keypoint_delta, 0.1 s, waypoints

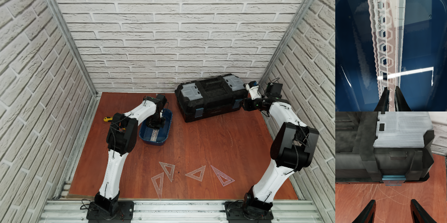R 439 708 629, -21 68 70, 96 1 28, 48. L -67 849 544, 0 100 6, 98 1 -20, 9. Camera 878, 0 78 62, 100 0 0

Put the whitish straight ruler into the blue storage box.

R499500500506500501497500498 L498509502491501499509501495
